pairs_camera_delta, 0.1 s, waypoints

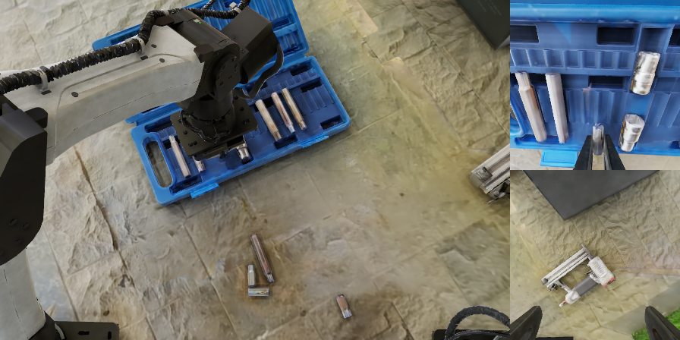R 500 -119 446, 6 -15 99, 100 3 -6, 94. L -53 -33 729, 2 36 93, 91 -40 14, 11. Camera 716, -4 -35 -94

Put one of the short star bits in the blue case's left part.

R: position x=+0 y=+0 z=+0 | L: position x=+3 y=-1 z=+0 rotation rx=+0.2 ry=+1.6 rz=+0.4 grip=-11
